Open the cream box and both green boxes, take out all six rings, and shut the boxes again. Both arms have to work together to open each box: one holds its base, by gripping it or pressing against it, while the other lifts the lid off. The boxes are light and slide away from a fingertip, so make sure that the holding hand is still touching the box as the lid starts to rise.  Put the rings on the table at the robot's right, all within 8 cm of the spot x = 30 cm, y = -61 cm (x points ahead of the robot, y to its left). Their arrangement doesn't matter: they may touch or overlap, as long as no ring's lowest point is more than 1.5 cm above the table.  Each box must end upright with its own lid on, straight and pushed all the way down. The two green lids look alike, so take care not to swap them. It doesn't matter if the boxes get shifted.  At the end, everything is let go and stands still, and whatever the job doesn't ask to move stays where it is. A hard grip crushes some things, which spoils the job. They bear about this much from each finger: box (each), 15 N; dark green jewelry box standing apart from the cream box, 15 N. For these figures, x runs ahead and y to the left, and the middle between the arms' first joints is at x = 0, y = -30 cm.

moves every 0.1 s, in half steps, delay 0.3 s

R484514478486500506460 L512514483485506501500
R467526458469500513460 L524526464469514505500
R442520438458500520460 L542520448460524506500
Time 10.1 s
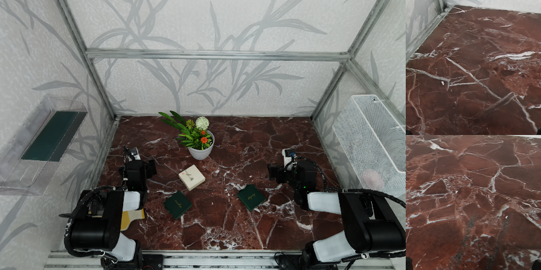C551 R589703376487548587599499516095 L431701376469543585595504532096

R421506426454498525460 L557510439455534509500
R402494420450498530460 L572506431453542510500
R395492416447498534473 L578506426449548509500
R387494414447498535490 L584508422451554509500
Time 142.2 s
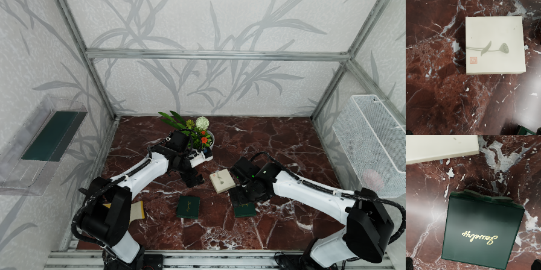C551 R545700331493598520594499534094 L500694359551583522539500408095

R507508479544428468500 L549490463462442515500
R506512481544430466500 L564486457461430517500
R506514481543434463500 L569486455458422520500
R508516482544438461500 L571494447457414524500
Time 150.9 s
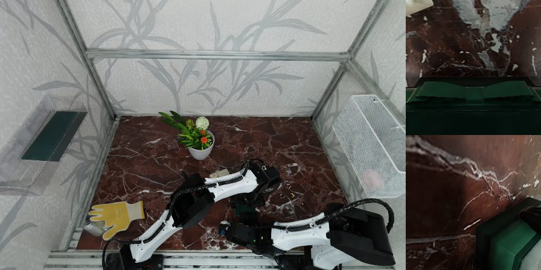C551 R546721323495573569494431572000 L547718333498600500600502508084

R504502499
R504502499
R504500499
R504500499
R504500499
R506500502 L498496499
R505502504 L498492499
R505500504 L498486499
R505500504 L498482499
R504500501 L498478499
R503502499 L498478499
R502500494 L498478499
R501500490 L498480499
R500500485 L498478499
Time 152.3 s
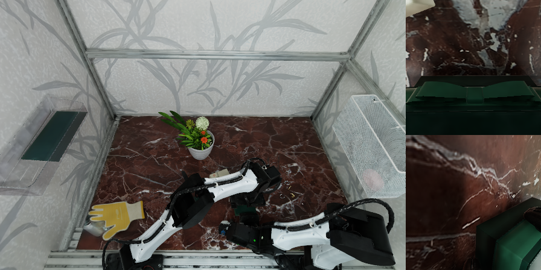C551 R547721323496572569493431572000 L547716333498600500600502508084

R499498483 L500478500
R497496482 L499472502
R496494480 L503468505
R494488479 L506464506
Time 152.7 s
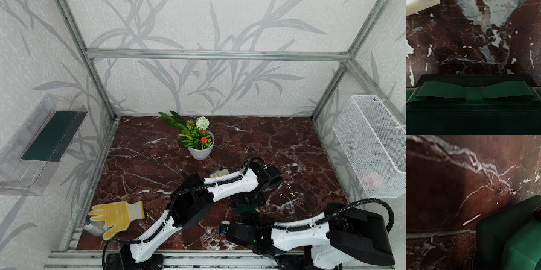C551 R548721322498572569493431572000 L546715332497600499600503508084

R491480476496498505500 L508462509506500495500
R488462471498498508500 L507460511506500495500
R483446469499498510500 L505458510506500495500
R478452476498500512500 L507464511506500495500
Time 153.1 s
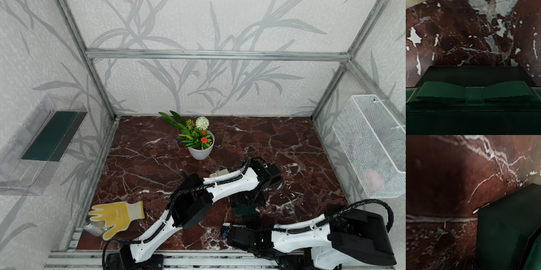C551 R550721320500572569491431572000 L546712331496600497600504508084

R479466487499502510500 L506472513508500496500
R483482493499502508500 L506478513508500496500
R481486494499500508500 L506482513508500496500
R477484495501498511500 L508482513508500494500
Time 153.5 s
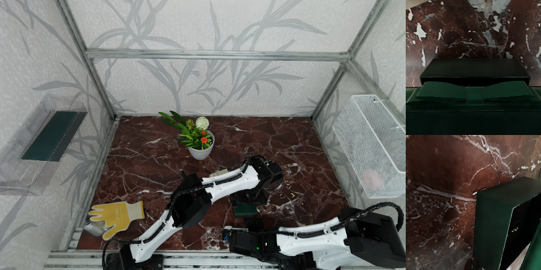C551 R550716317499572569491431572000 L546710331496600496600504508084

R474484496501498511500 L510482514508500494500
R475486498501498511500 L510484514508500494500
R481488500499500508500 L508484513508500494500
R490494499 L505488510506500495500
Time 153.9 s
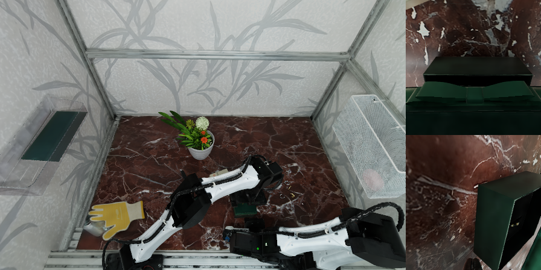C551 R550716316500573569491432572000 L546709331496600496600505508084

R492496498 L504490508
L503490505
L501490504
L501490503
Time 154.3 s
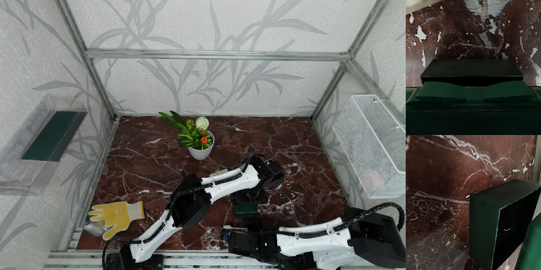C551 R548714316497572569493431572000 L547709332497600498600503508084

L499490502
L499492502
L498492499
L498496499
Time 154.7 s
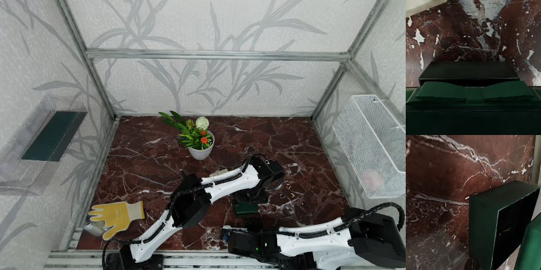C551 R547714316497572569493431572000 L547708332498600499600502508084

hold
L498506499
L498506499
L498506499
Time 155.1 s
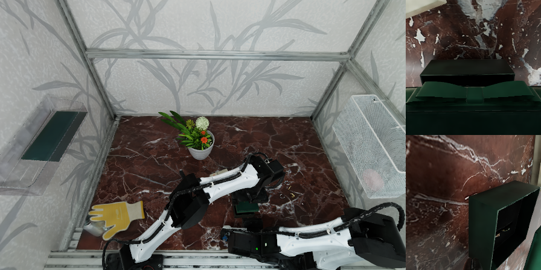C551 R547714316497572569493431572000 L547707333499600499600501508084

L499506497
L499506497
L499506497
R500502500500500500524 L482488498498500506500
R500502500500500500524 L466470500498502508500
R503502499493510508514 L448440504495502509500
R503502497486522517500 L436410509496502507500
R505500497476536528500 L422390528500502500500
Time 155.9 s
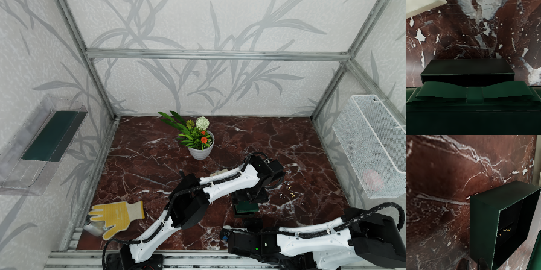C551 R547714316497573569493431572023 L546707332498600499600502507084

R505496497472546535500 L413384537503504497500
R509494499466558540500 L397410547504504493500
R508496496464564541500 L385446551504506495500
R508494496462570540500 L375486550502506501500
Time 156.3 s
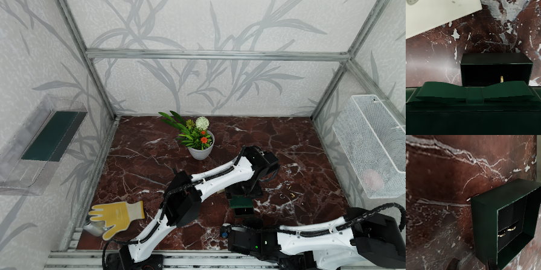C551 R547714316497578563511438578023 L537693336498600499600502507084

R508494494461572538500 L382500555503508499500
R508492494461576536500 L396508549503506499500
R508492494460578533500 L411506543505506497500
R508492494461580530500 L433504533505504497500
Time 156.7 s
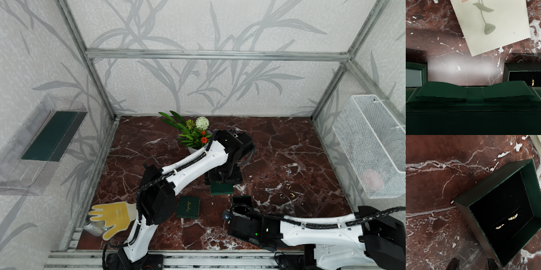C551 R547711317498587550548457576023 L516687343498600498600502507084

R511492493460582525500 L448504525503502497500
R509494492460582521500 L472500516
R511498493459584516500 L486500510503498499500
R511500493463578511500 L498496506
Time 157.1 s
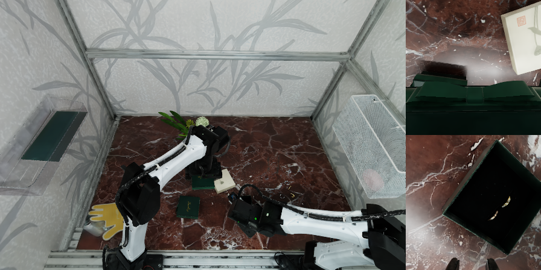C551 R546708318498594535581481556023 L502688348497600498600503507084

R511500493464572507500 L501496504
R509500499475550505500 L501496504
R506500506483534501500 L501496504
R507504504490518499500 L501496504
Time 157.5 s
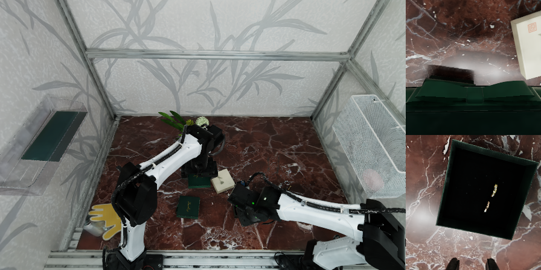C551 R546705319498598520598497521023 L500689349498600498600503507084

R506508502492510498500 L499496502
R509510499495506496500 L499496502
R509510499495504494500
R508510501495502494500
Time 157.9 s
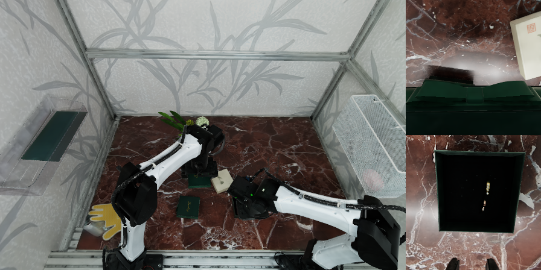C551 R546704320498599515600501508023 L500688349498600499600502507084

R508510501495502494500
R506508500
R504504501
hold
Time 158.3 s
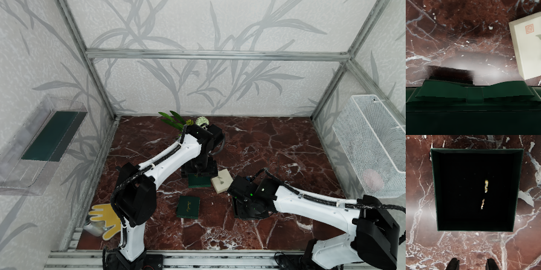C551 R546705320500599514600499507023 L500688349498600499600502508084

hold
hold
hold
hold
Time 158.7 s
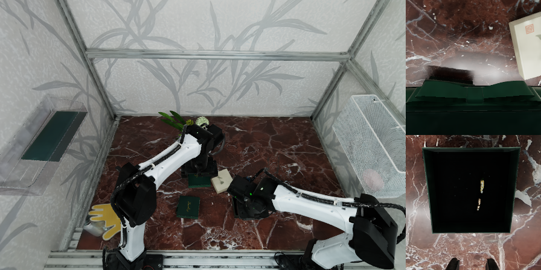C551 R547706320501599513600499506023 L500688349498600499600502508084

R498504520501496503500
R495510541503492503500
R498516560503494503500
R497520568503494503500
R495522563505496506500
R491524554506496506500
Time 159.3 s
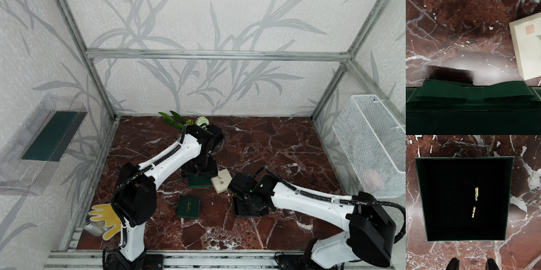C551 R548707324502599512600497506023 L500688349498600499600502508084

R489526534506496506500
R488530524505498506500
R489530513505498504500
R496534507
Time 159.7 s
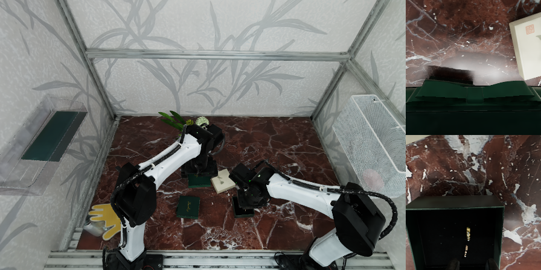C551 R549711332501599512600498505023 L500688349498600499600502508084

R503534497500498500500
R509534492499498497500
R506526494
R506520494
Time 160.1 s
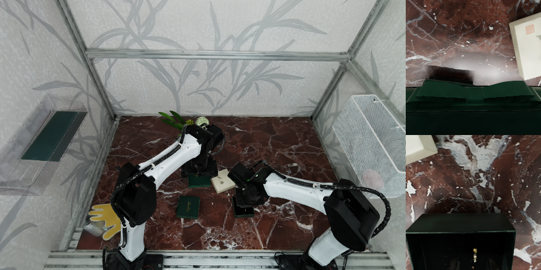C551 R548715334500599513600499505023 L500688349498600499600502508084

R503514497
R506512495
R506510495
R506512494
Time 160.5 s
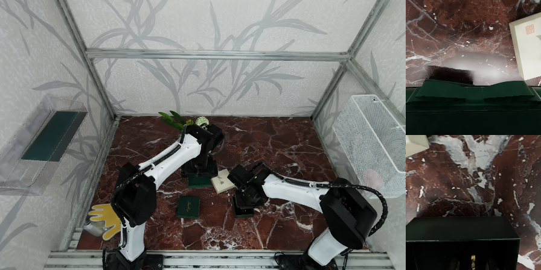C551 R548716334500599513600499505023 L500688349498600499600502508084

R506508495
R503504499
R503504499
R503504499
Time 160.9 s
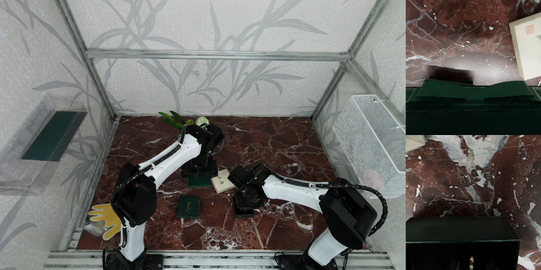C551 R548717333501599513600499505023 L500688349498600499600502508084

R503504499
R503504499
R503504499
hold
R503504499
R503504499
R503504499
R503504499498500499495
R503504499498500499495
R503504499498500499495
R503504497499502497495
R505504497499502497495
R505504497499502497495
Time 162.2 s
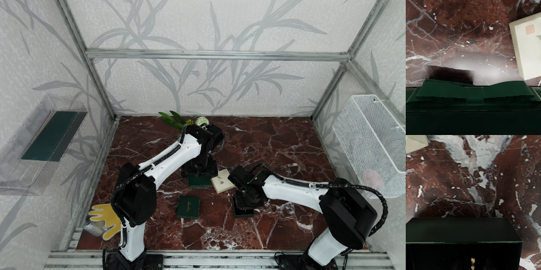C551 R548717334500599513600499506019 L500688349498600499600502508084

R506504495499502497495
R508504496499502497495
R508504496499500497495
R506504495499500497495
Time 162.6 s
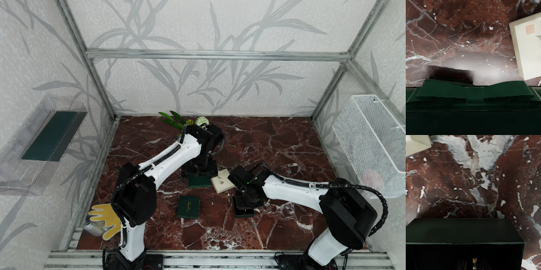C551 R548717334499599514600500506011 L500688349498600499600502508084

R506502495499500497495
R506504495
R505502497
R505502497
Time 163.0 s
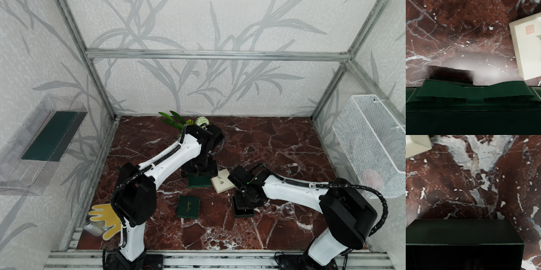C551 R548717334499599514600500506002 L500688349498600499600502508084

R505502497
R502494501499500497508
R499486504
R499466504
R499450502
R497432503
R493420508505500504500
R491422510506500506500
R491428510508500509500
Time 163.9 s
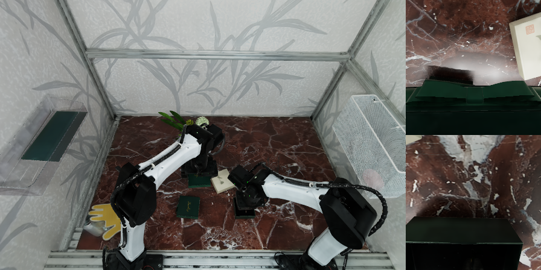C551 R549716332503599510600496506002 L500688349498600499600502508084

R491444510508500507500
R491456510508500507500
R486460512508500509500
R482460515510500509500
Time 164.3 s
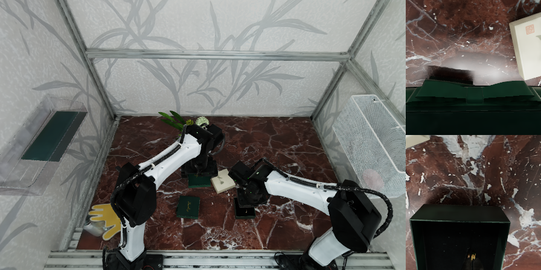C551 R550710332504599509600496506002 L500688349498600499600502508084

R482460517510500509500
R481460519511500512500
R482466517510500509500
R491480510506500506500
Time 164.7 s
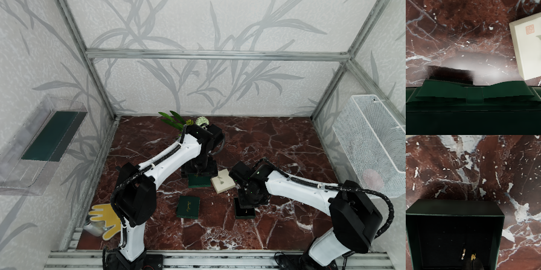C551 R550709331505600509600495506002 L500688349498600499600502508084

R494494505
hold
hold
R519496506498496499500
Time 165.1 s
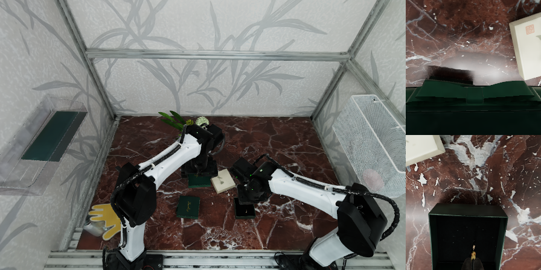C551 R548705334500599513600499506002 L500688349498600499600502508084

R538490512497492497500
R567482526496496499500
R582478532498500499500
R599480544497514501500
R608486549497526501500
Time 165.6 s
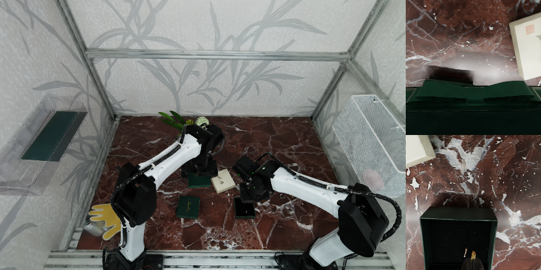C551 R553704337501599513600498505002 L500688349498600499600502508084

R605502552499532504500
R595512558503532505500
R583530556505530506500
R576546558505528504500
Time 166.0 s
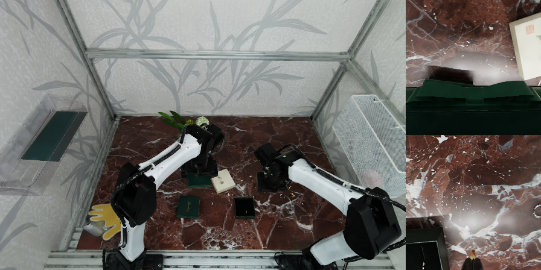C551 R573701345504599513599498487002 L500688349498600499600502508084

R559560546503522505500
R545566535499518504500
R524568522501510504500
R510566520503504503500
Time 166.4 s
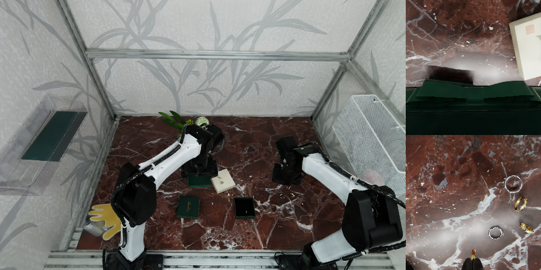C551 R588704354506599514595499467002 L500688349498600499600502508084

R501564503499500504500
R499562491493500502500
R499548489492498504500
R497536491493498502500
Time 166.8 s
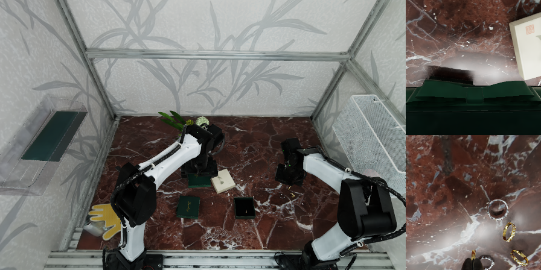C551 R592712356507599514593499462002 L500688349498600499600502508084

R497524495
R495522494
R496522492
R496522492495498503500
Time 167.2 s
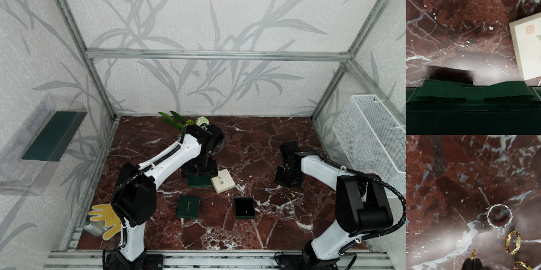C551 R592715355507599513593498462002 L500688349498600499600502508084

R496518492
R497512495
R499504497
hold
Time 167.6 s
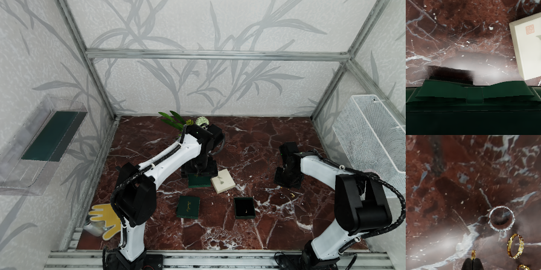C551 R592717355507599511593498462002 L500688349498600499600502508084

hold
hold
hold
R500500500500500500522
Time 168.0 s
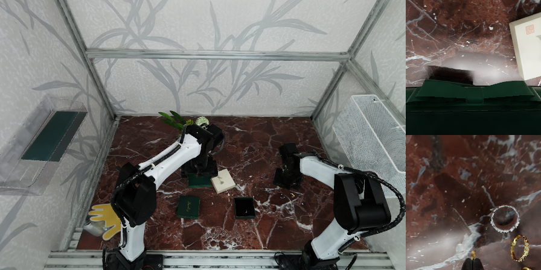C551 R591718355506599511593499463002 L500688349498600499600502508084

R500500500500500500522
R500500500500500500513
hold
hold
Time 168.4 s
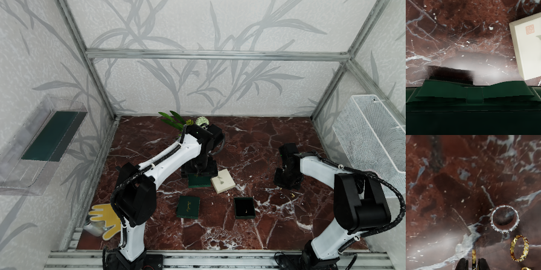C551 R591718355506599511593499463024 L500688349498600499600502508084

hold
R501482490496500501500
R503462478490500499500
R491440474492500499500
R480418477
R452422468506498500500
R425436451508496501500
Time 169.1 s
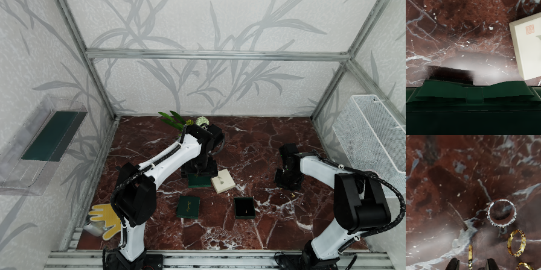C551 R592716352506600506593497463024 L500688349498600499600502508084

R407460430506494500500
R408478414503496499500
R410488408501498498500
R410490413501500496500
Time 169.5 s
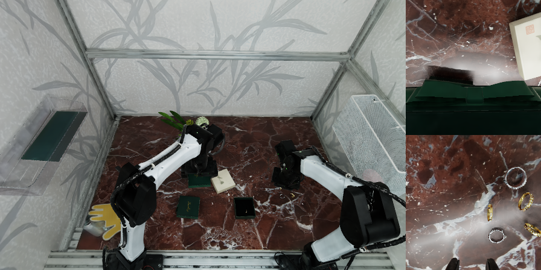C551 R581706347504599512595500469024 L500688349498600499600502508084

R411492417503500497500
R412496420505498497500
R424500428505498497500
R433500439506500500500
